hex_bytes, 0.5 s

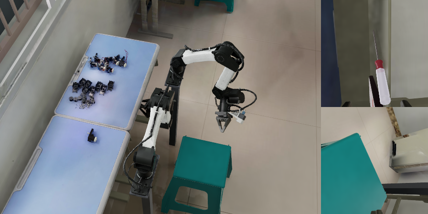R 321 1579 1003, -13 44 -89, -47 -81 -34, 0. L -112 1588 1174, -86 12 50, 11 99 -4, 46. Camera 1605, 0 81 59, 100 0 0

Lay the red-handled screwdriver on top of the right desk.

800800800800800800FFF7F78108967F67C27E883E
